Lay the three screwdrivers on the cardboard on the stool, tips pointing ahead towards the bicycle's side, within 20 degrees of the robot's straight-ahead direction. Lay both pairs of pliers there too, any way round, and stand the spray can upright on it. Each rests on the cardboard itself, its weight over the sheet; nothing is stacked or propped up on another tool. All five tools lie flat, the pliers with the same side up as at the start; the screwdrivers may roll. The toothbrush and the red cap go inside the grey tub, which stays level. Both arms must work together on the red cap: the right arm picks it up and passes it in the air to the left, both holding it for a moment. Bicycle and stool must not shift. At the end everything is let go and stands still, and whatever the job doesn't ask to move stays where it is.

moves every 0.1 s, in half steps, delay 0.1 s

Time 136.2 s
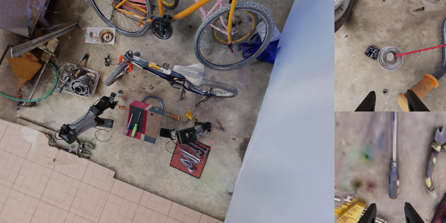C585 R577842237515599498479501402041 L383821301531582548584499446045

R508496497
R504496500
R504496502
R502498502
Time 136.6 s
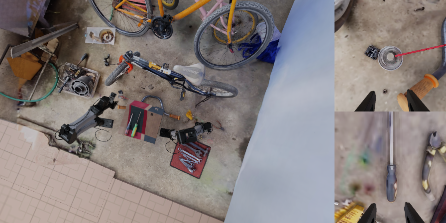C585 R578842236516599497478500402041 L383821301531582548584499446045

R502496502
R502498502
R502498502
R502498502
R502498502
R502498502
R502498502
R502498502
R502498504
R502498504
R502498504
R502498502
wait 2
R504514500
R506530495
R507544495
R506554495
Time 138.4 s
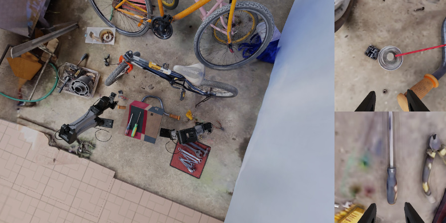C585 R579844236516599497477500403041 L383821301531582548584499446045

R502556498
R500556498502498498500
R496552498
R488548497
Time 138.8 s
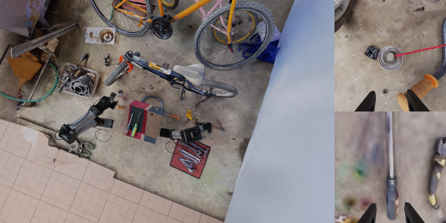C585 R581851236517598497476501403041 L383821301531582548584499446045

R486540498
R486534498
R482530498
R479528496
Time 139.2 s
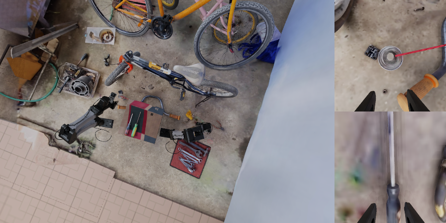C585 R582854236519598497476502403041 L383821301531582548584499446045

R477524497501496506500
R475522497499496506500
R473520495499496506500
R473520495499496508500
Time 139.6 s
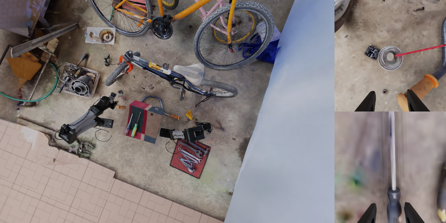C585 R583855236520598497476502403041 L383821301531582548584499446045

R471520495499496508500
R475516497499498508500
R486510498
R496504500
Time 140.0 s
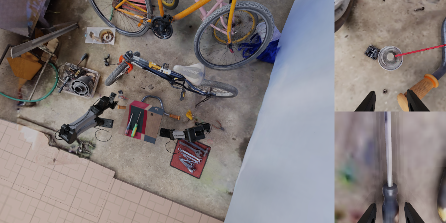C585 R579857235516599496477500403041 L383821301531582548584499446045

hold
hold
hold
R498500500500500500460 L500500500500500500534
R498500500500500500460 L500500500500500500534
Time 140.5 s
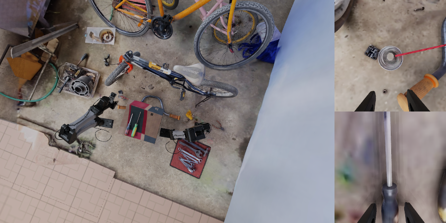C585 R579857235516599497477501403023 L383821301531582548584499446061

R498500500500500500478 L500500500500502500517
R500500500500500500478
R500500500500500500478
hold
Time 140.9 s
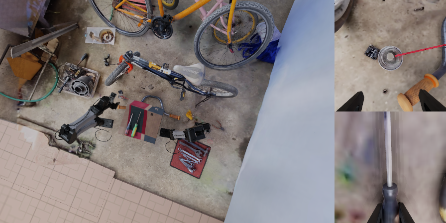C585 R579857235516599497477501403023 L383821301531582548584500446078

R500482500 L509518511
R500464500 L517534524
R498422502500498500490 L524546537
R500380504498496500490 L527550545
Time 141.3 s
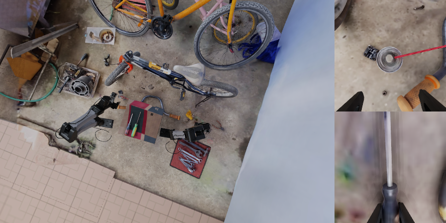C585 R579855235516599497477500403023 L384827302529585544584500445078

R469352526484486502490 L530544551509498493500
R435346544471478507490 L532538555513498490500
R386358557463470512490 L528534549513498490500
R360370546459474515490 L525528545513498492500
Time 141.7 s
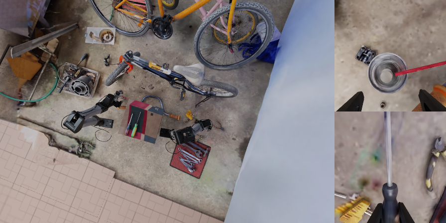C585 R573833245519598494492496400023 L387836307529586543583500445078

R348376527463478510490 L523518542513498490500
R351374519468480504490 L518514538511498493500
R354368511481478496490 L516508534509498493500
R358364508493478493490 L514504531509498493500
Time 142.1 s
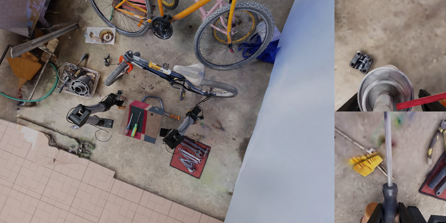C585 R550816257518598488516486402023 L390840310530584545583500445078

R365358497509474491490 L511504525507498495500
R370354493519470490490 L506506519506498495500
R375356480530462497490 L504504516504498498500
R378362472536456502490 L504502514
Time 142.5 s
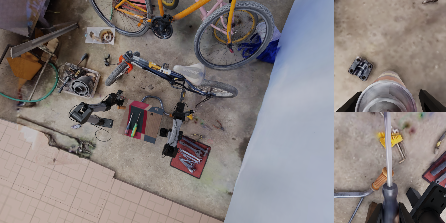C585 R527795263523597508542498409023 L391841312531583546583500445078

R385378461536450512490 L501500512
R389392458532446518490 L501502510
R388412454523442524490 L499504508
R382426453515438528490 L499504506
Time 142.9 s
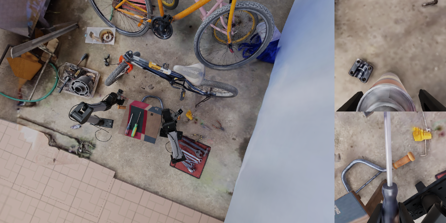C585 R505778260507594533572518433023 L391841313531583547583500445078

R367442445503436528490 L499502506
R356450440493436527490 L499500506
R347468431486444518490
R343482429481456508490
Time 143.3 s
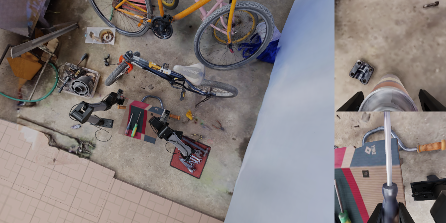C585 R481771251483594529591526469023 L391841314531582548584500446078

R352498424486470500490
R359500427492484499490
R386506434498494498490
R408506448504502500490
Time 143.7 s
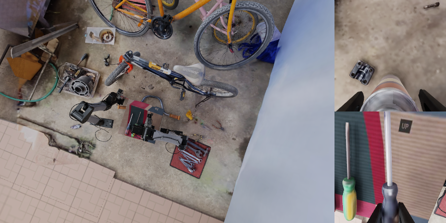C585 R458777237487598515598515489023 L391841314531582548584500446078

R442512468506508495490
R464520486507510489490
R484520500507510491490
R491516507507508493490
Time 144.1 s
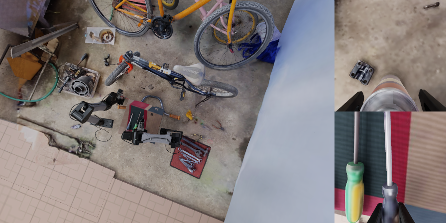C585 R450783232496599513599505488023 L391841314531582548584500446078

R497512506508506497490
R503514508508504497490
R505516507508502497490
R505512507508502499490
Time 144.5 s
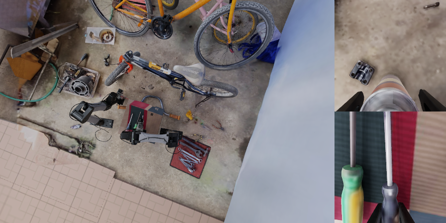C585 R450786232498599513599504487023 L391841314531582548584500446078

R503508508508502501490
R505504507508502501490
R505498507508502501490
R505494507508502501490
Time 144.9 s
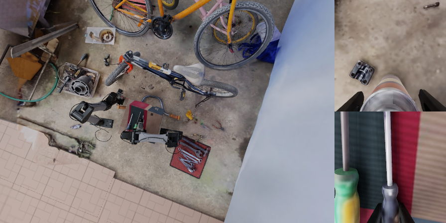C585 R449789232498599513599504487023 L391841314531582548584500446078

R505492507508502501490
R505492507508502501490
R505492507508502501490
R505492507508502501490
R505494506506502501490
R504494502
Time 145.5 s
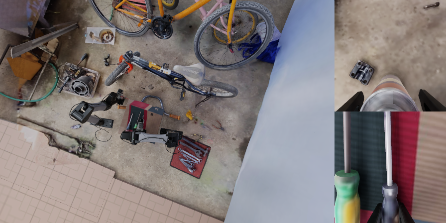C585 R449788233498599516599504486023 L391841314531582548584500446078

R506494499
R504494500
R506496499
R504498500
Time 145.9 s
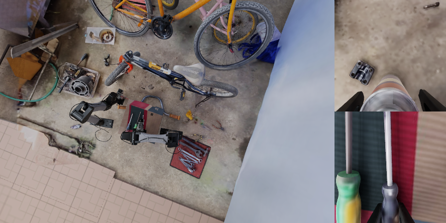C585 R450788233497598517599505486023 L391841314531582548584500446078

R504498500
hold
hold
R504500500500500498522 L500500498500500500460
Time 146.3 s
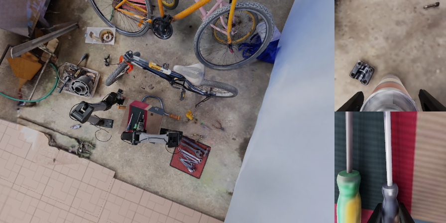C585 R450788233497598517599505486023 L391841314531582548584500446078

R504500500500500498522 L500500498500500500460
R504500500500500498519 L500500498500500500460
L500500498500500500460
L500500498500500500460
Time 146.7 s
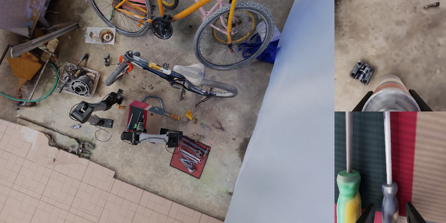C585 R450788233497598517599505486044 L391841314531582548584500446050

L500500498500500500460
R500484500 L500488496
R498468500 L498474496
R498426504502502514500 L490446483
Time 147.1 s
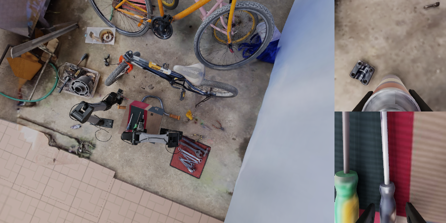C585 R451787233498598517599504486044 L391841313531583547584500446050

R501396508501504526500 L485420476
R547402543500520532500 L475408471502512518490
R591418576495536531500 L459420462499522540490
R632454596495552523500 L451422459491532559490
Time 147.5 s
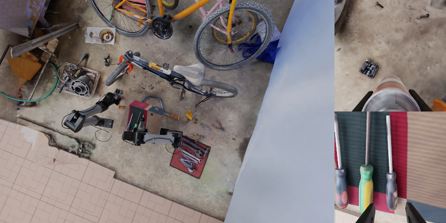C585 R456771239483597520595521476044 L389827311531582549582503443050

R643486588494554515500 L445412462490536568490
R645516570494554503500 L453384457484530554490
R638524565498556498500 L458364450480522540490
R637534555499558490500 L479348442478512519490
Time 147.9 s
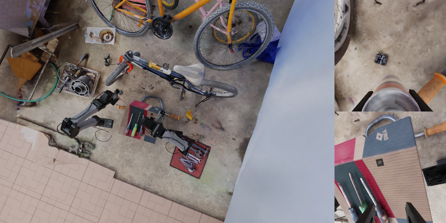C585 R483769255488595527575527440044 L386809308519589541570517431050

R634538549498560484500 L499342438476506501490
R631542537490560479500 L527348433481518492490
R633542533485560474500 L550354428486530487490
R633544523475560475500 L566374426497550492490
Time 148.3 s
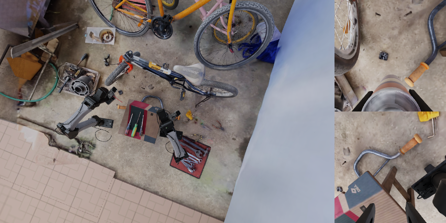C585 R507775260508597525545519413044 L390783304525590537564513425050

R634548513469558475500 L571392432508564497490
R635554503460558482500 L579408433514574498490
R634556495458558487500 L589410434517580494490
R642560488459560495500 L608410427506576481490
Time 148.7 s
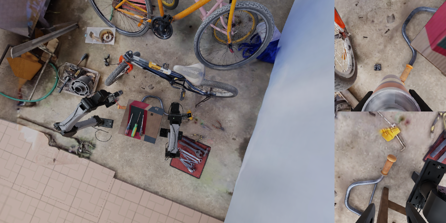C585 R529783259521598497507495400044 L404767295539587531536517408050

R647566485460558501500 L624412422495572472490
R657570480466556504500 L630442419481566474490
R661574480472550505500 L628470419472564481490
R669574483484540502500 L608496425475558489490
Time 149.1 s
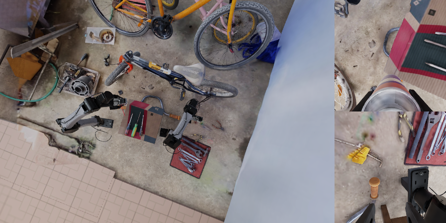C585 R550795252509594466471470409044 L423759286554583511505509401050

R676572488492532497500 L591504433479554492490
R680576488499524492500 L564500442485544494490
R684578487503518488500 L551490452491538491490
R685582485506512483500 L530482462495526491490
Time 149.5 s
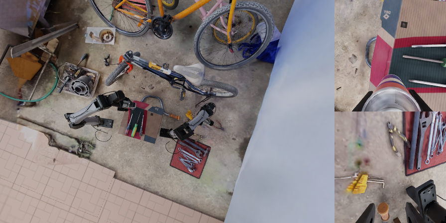C585 R575806248499592460453465419044 L435764280553584491484500401050

R685584485508508481500 L517478470495518491490
R687588483511506477500 L509474477497512492490
R689590481513504476500 L508474479497510492490
R689592477517502474500 L508476481497508492490
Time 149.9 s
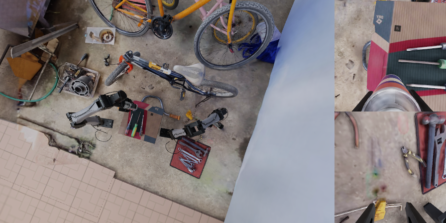C585 R601819244503593464444472422044 L436764279554584489480500402050

R688594475519502472500 L506480479495508494490
R672594474521500471500 L506484483495506494490
R661592478525498473500 L503488488
R639582482525496475500 L501496494
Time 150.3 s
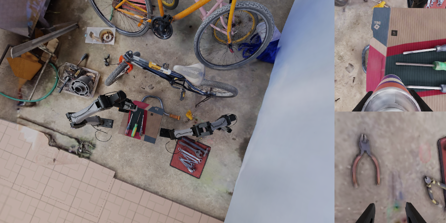C585 R625831238512595470438483423044 L437762277555582486477499403050

R625574486523496475500
R602560490520496480500
R584552494518494482500
R560538499515494486500
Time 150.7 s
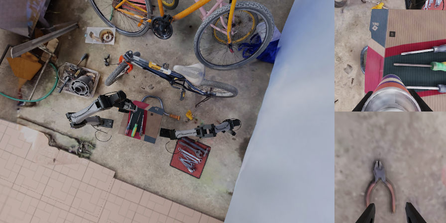C585 R637839234518596477437494423044 L437762276555582485477498403050

R545530503511494489500
R537524506509496491500
R535524506507496491500
R533524504507496493500
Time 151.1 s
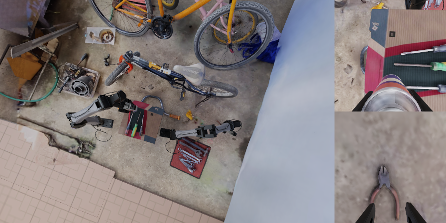C585 R639839234520596479437496422044 L437762276555582485477498403050

R530526503507496493500
R522522501506498495500
R514514498
R512502501
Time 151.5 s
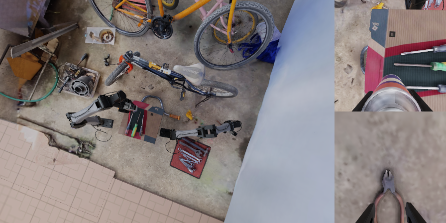C585 R642843234522596482438499421044 L437762276555582485477498403050

R508496501
R504496502
hold
hold
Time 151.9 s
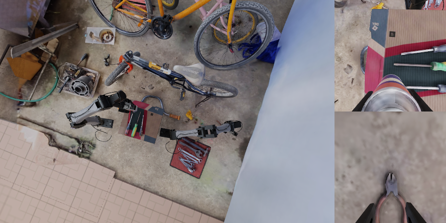C585 R643843235524596483439501421044 L437762276555582485477498403050

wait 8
R503528494 L500516500
R509554489500502498500 L500530498500500496490
R507566487 L500546498
R507564489 L498548496501500492490
R505548493 L504526500505500487490
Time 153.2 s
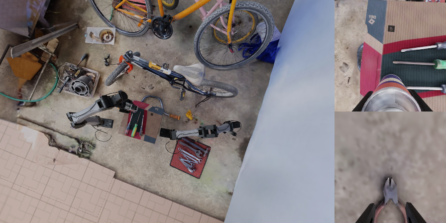C585 R644851233522596482438500422044 L436770276552584483477495403050

R504538498 L506512499506500483490
R500534498 L508504501504500485490
R496532496 L506506499503500488490
R492530497 L508508501501500492490
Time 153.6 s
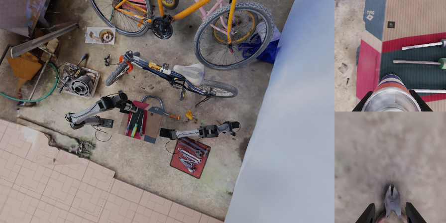C585 R645854233525595482438502422044 L436772276555582485477498403050

R490528497 L508512501501500492490
R487524495 L508512501501500494490
R487522495 L508510501501500494490
R487522495 L508510501
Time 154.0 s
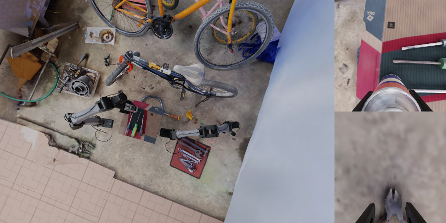C585 R646855234525595482438502422044 L436772276556582485476498403050

R487520495 L508510501
R487520495 L508512501
R489516495 L510510501
R494510497 L510510501
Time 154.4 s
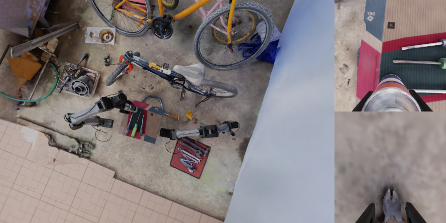C585 R644857233524595482438501422044 L435772276557581486476499403050

R498504498 L510510503
L510510503
L510510503
L510510503
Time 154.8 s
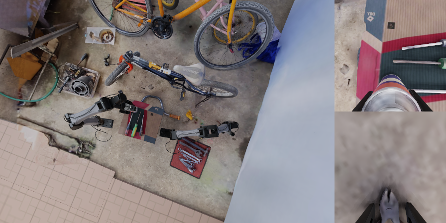C585 R644857233524595482438501422044 L435772276557581486476499403050

R500498500500500500460 L504500502500500500490
R500498500500500500460 L500490500500500502490
R498484500500500500475 L502488504
R498468500500500500475 L505484506
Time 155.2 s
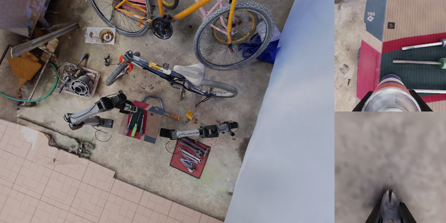C585 R644857233524595482438501422027 L436772276557581486476499403050

R496428502500500502475 L505486511
R494386503 L504488514
R460348519497498506490 L500494514
R433310534493498507490 L499498512
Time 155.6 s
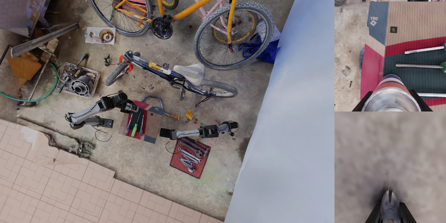C585 R641855232519596481438497421027 L438771277557581486476500403050

R403300547489498507490 L495502509
R374316559485498510490 L493502509
R347346556481496514490 L491500507
R336366543479498514490 L491502507
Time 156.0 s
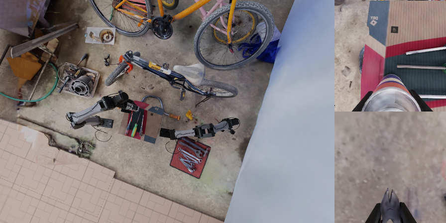C585 R626830241516596479442492419027 L439772277557581486476500403050

R334368531477496511490 L491502507
R338362526478496504490 L491504507
R340358524478492499490 L491504507
R337362520479490496490 L491504507
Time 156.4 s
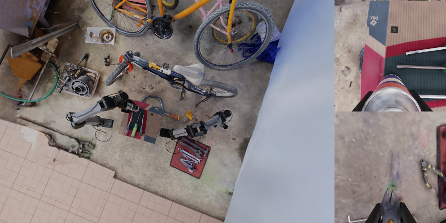C585 R602815249513595473449483416027 L439772277557581486476500403050

R335368515481486492490 L491504507
R332372509483486488490 L491504507
R330376505490482483490 L493504505
R331380501496482478490 L492504501
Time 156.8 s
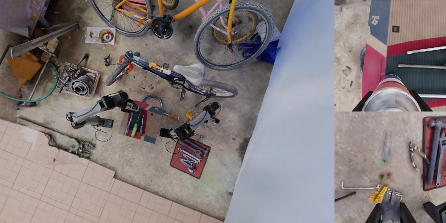C585 R577798257522594472460482410027 L438772278557581486476500403050

R330388495507478477490 L494504499
R330396491517476476490 L494504497
R329410485532472484490 L496502496
R331420483543470489490 L496502496
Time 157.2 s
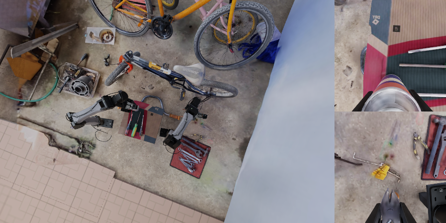C585 R550783264537593491480499402027 L438772278557581486476500403050

R336434476547464505490 L496502498
R340446476548460519490
R351460467542456529490
R357466464536450534490
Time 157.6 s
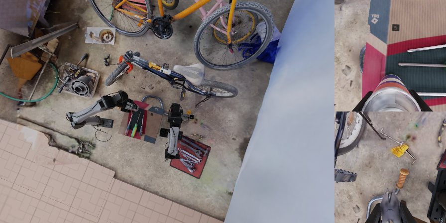C585 R524773265531591527509526404027 L438772278556581486476499403050

R366472457526444535490
R372476452518438536490
R381482445509434529490
R385486441505432524490
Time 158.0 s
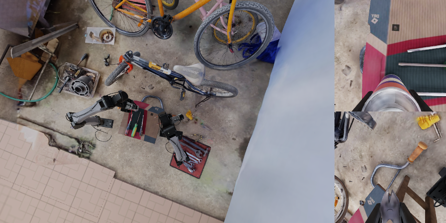C585 R501770260501590544540540418027 L438772278556581485476499403050

R392496436501430512490
R400504435500432504490
R408518436505434489490
R413526439510438479490
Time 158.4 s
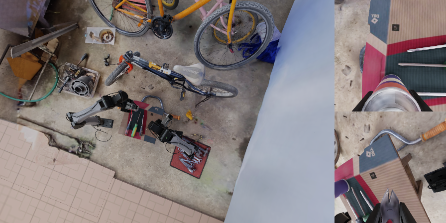C585 R482772248481591537574538445027 L438772278556581485476499403050

R430530452513450470490
R446530464514462468490
R474524483507480469490
R496520496501492470490
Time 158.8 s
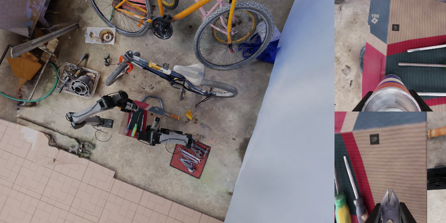C585 R470780239491594533594519470027 L438772278556581485476499403050

R509510505497500474490
R517504504495502476490
R520502500494500481490
R522500498494498485490
